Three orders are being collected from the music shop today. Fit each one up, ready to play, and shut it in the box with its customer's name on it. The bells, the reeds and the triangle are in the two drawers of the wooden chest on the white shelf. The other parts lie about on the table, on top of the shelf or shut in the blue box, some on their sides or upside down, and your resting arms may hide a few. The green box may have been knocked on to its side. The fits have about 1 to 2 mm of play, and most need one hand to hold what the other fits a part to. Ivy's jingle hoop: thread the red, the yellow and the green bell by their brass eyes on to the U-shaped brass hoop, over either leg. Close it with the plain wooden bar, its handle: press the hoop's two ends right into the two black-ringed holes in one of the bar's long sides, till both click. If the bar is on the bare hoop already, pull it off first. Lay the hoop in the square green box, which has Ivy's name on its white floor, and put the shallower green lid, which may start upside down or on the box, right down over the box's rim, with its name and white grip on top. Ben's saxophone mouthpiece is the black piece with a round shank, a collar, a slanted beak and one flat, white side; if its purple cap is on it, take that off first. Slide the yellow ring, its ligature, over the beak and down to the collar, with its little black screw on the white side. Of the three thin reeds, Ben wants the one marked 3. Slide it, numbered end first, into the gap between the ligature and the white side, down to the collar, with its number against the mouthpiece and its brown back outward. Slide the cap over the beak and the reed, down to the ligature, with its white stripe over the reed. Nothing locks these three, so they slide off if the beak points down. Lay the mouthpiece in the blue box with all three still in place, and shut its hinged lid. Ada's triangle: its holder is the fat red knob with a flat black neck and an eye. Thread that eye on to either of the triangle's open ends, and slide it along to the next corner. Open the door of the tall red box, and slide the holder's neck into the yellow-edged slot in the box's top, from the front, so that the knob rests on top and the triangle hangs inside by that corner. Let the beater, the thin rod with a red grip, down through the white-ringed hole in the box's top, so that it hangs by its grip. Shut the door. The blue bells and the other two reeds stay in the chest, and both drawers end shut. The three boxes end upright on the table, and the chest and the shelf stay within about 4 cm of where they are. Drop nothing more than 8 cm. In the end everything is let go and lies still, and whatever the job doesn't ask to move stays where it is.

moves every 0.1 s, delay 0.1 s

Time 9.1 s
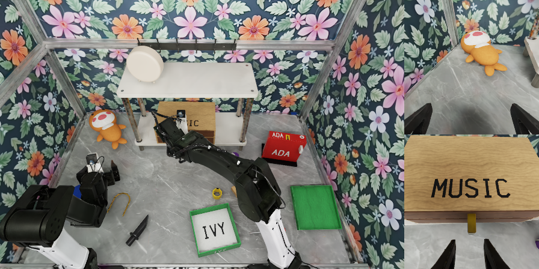C550 R481682404504562578600497497034 L398698380468528591595508531095

hold
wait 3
R496504507501497501500
R494507513501495501500
R494507514501494502500
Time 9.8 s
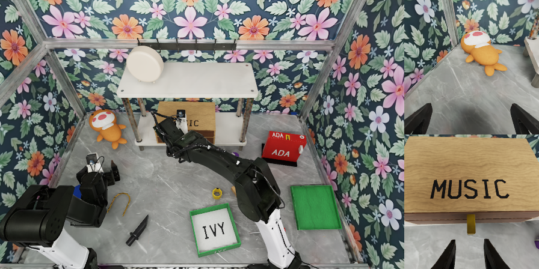C550 R481682404505561579600496497034 L398698380468528591595508531095

R494509514500495502500
R497508514500497502500
R499507515
R500506514
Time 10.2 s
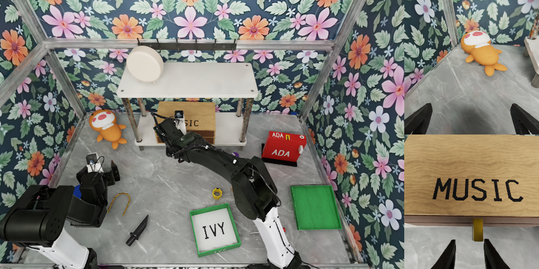C550 R479686407503562579600495500034 L398698380468528591595508531095

R499502511501498502500
R499501510501498502500
R499502510
R500504511
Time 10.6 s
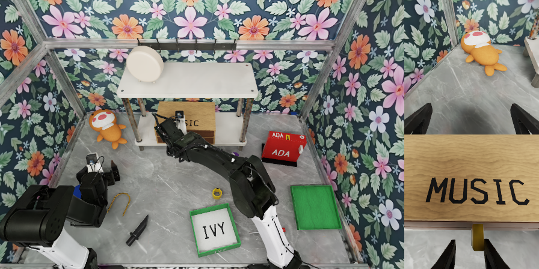C550 R479688408503562579600495500034 L398698380468528591595508531095

R501504511500499502500
R501502510
R500499508
R500498506
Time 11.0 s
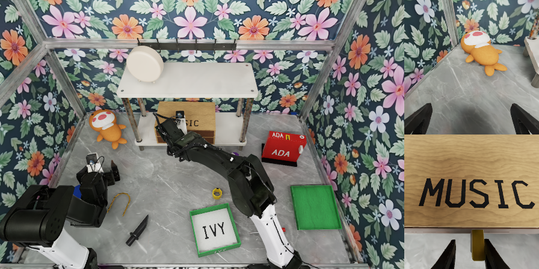C550 R480689410504562579600495499034 L398698380468528591595508531095

R499498505
R500498505
R499498505
R500498504
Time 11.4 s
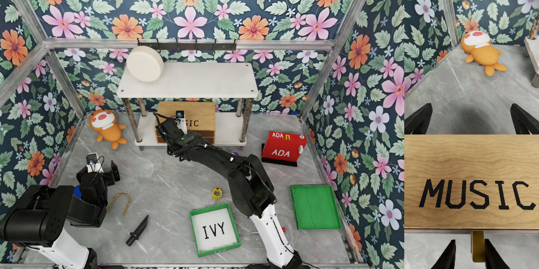C550 R480689410503562578600495500034 L398698380468528591595508531095

R499498503
R498499501
hold
hold
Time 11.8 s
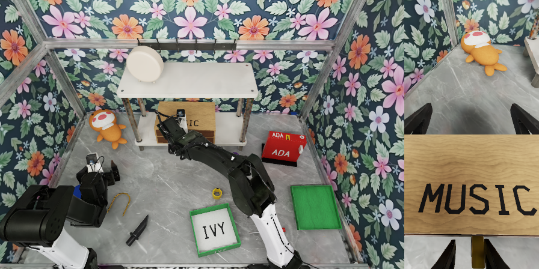C550 R480689412502562579600497501034 L398698380468528591595508531095

hold
hold
R500500499500500500495
R500500499500500500495
R501500499500500500492
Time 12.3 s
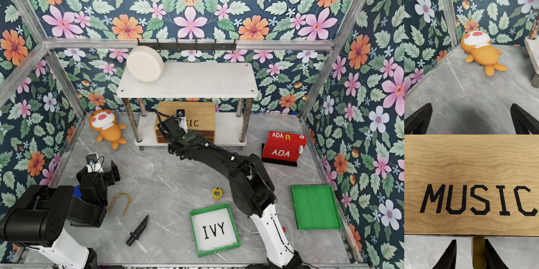C550 R480689412501562579600497501031 L398698380468528591595508531095

R500500499500500500492
R500500499500500500492
R499500499500500501492
R499500500500500501492
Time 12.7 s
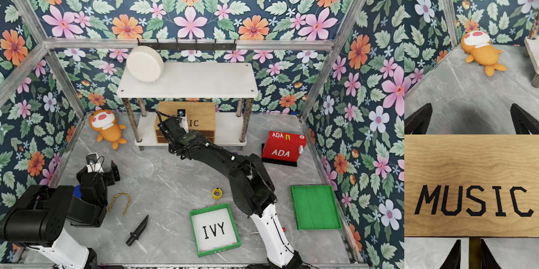C550 R481689412503562579600496500021 L398698380468528591595508531095

R498500500500499501492
R497500499500499501493
R496500499500499501494
R495499499500499502495
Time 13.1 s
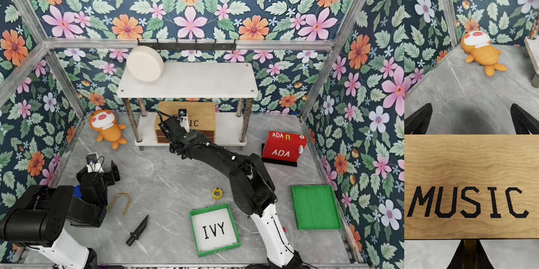C550 R482689412504562579600495498012 L398698380468528591595508531095

R495500499500498501495
R496499499500498501495
R496499499500498500506
R496499499
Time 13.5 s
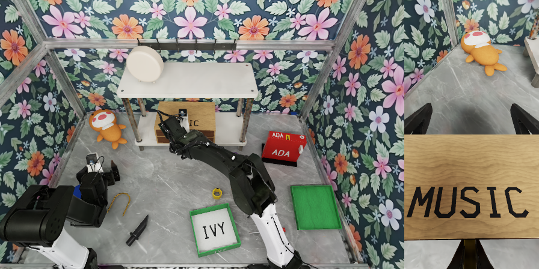C550 R482689412504562579600496498012 L398698380468528591595508531095

R496499499
R497499499
R497499499
R497499499
R496499499
R496499499
R496498492501499501500
R495497485502500502500
R496497471
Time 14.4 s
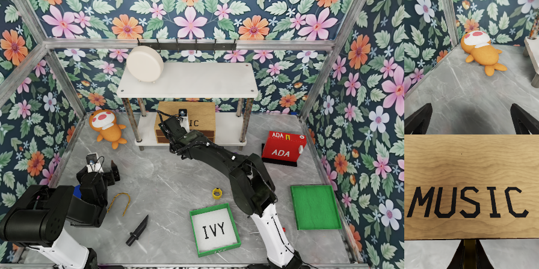C550 R482689412504561579600497498012 L398698380468528591595508531095

R497498457500501501500
R498498447
R499499444
R500499443498501500500
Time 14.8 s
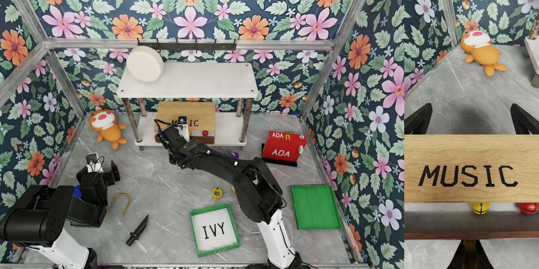C550 R482689402504559580600497498012 L398698380468528591595508531095

R501499444
R501499448497500500500
R500500451497500499500
R499499461497499499500
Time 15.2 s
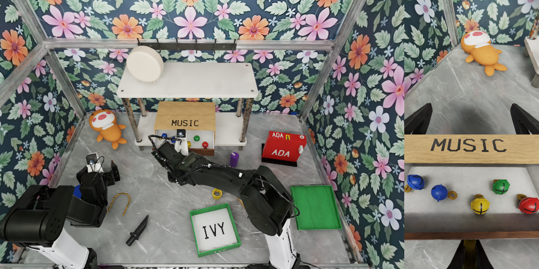C550 R481689387504559580600497498012 L398698380468528591595508531095

R499499468497498499500
R499499477497498499500
R499499483497498499500
R499499487497498499500
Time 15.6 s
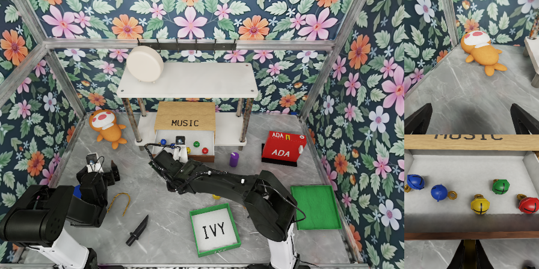C550 R481689380504560580600497498012 L398698380468528591595508531095

R499499488497498499500
R499499488497498499500
R499499489497498499500
R499499492498498499500
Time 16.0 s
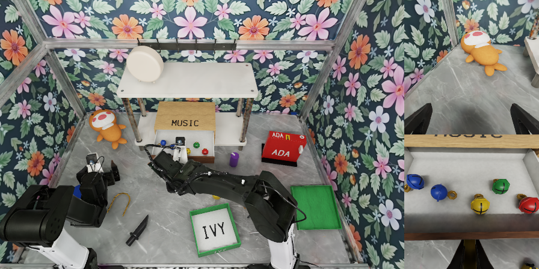C550 R481689379504560580600497497012 L398698380468528591595508531095

R499499495
R499499498
R499499499
hold
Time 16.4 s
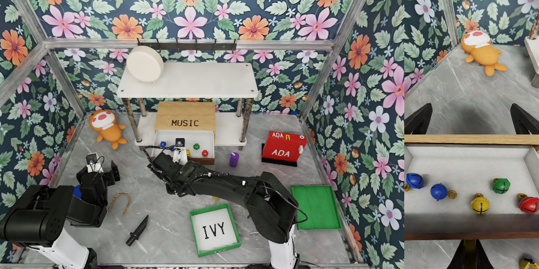C550 R481689377504561579600497498012 L398698380468528591595508531095

hold
R499498500500498499522
R499499500500498499522
R501498501501500500513
R509498508503505500500
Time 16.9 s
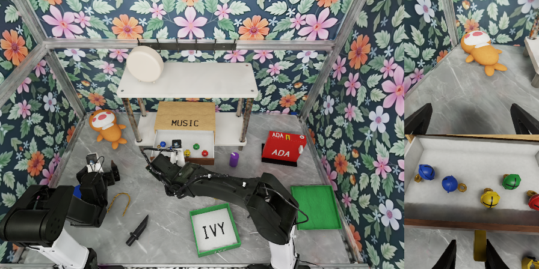C550 R479689375499564577600496504033 L398698380468528591595508531095

R508498508503505500500
R508498508503505500500
R508498508503505500500
R507498507502504500500
R506498506502504500500
R505498505502503500500
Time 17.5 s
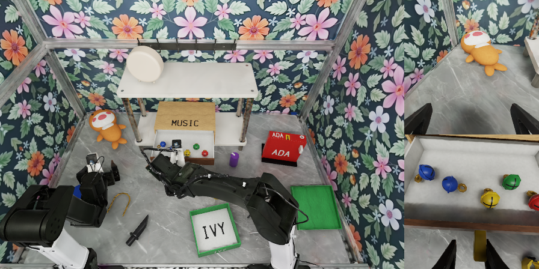C550 R479689375499563577600497504033 L398698380468528591595508531095

R505499504502503499500
R505500503
R504502501
R503502500
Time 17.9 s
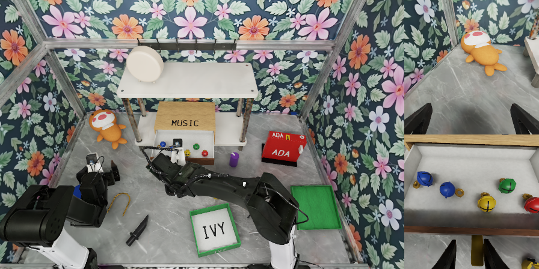C550 R479688376501561579600497501033 L398698380468528591595508531095

R502503499
R501503499
R501503499
R501503499
R501503499
R501503499
R500503499
R500502499
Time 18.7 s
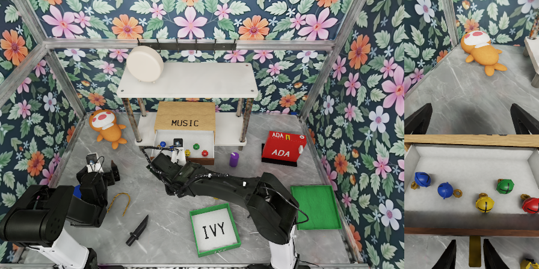C550 R480688376501561579600497501033 L398698380468528591595508531095

hold
hold
hold
R502498492498500499500 L498500501500503500500
R504495484497500498500 L495499503500506500500
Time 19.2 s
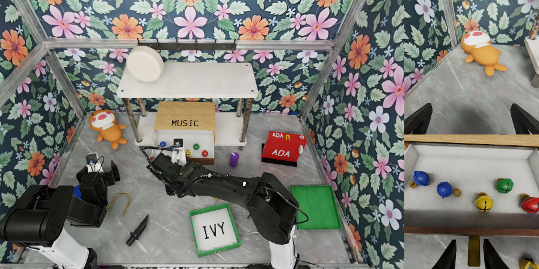C550 R480688376502562579600496501033 L398698380468528591595508531095

R491491473495493498500 L486499503500507500500
R477485466495486499500 L478499503500508501500
R451493466493475500500 L467499503500508502500
R433502471490466501500 L460499504500508502500
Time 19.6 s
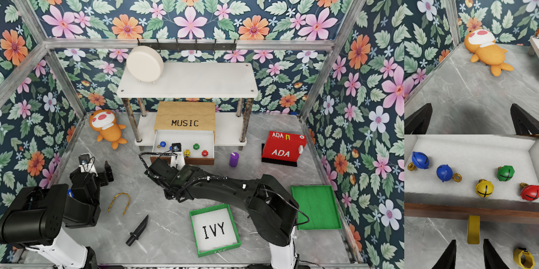C550 R479690370501566575599491507033 L390698379470529591595507529095

R426514477488463499500 L457498505501506502500
R425529478486462496500 L457496506501506502500
R426539474485461494500 L463496505501505502500
R428538470484460494500 L468497504501503502500
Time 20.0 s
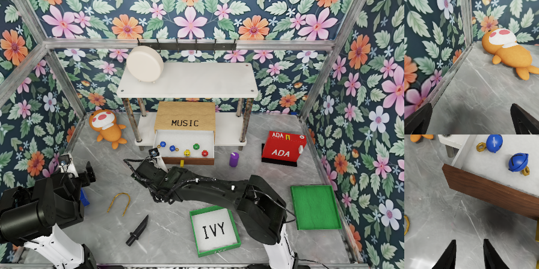C550 R461695365482574565592490537033 L372698379468529590595507531095

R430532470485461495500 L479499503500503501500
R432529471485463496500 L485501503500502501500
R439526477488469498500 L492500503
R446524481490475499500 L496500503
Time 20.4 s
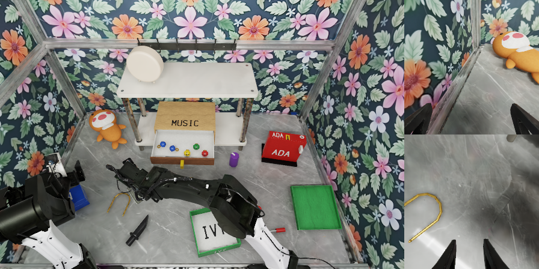C550 R440705360468583546575492566033 L364698379467528590594507532095

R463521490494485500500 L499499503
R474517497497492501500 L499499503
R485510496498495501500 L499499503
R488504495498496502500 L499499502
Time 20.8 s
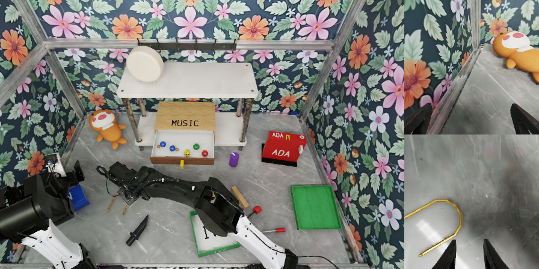C550 R431713360464585538566494575033 L363698379468528591595507531095

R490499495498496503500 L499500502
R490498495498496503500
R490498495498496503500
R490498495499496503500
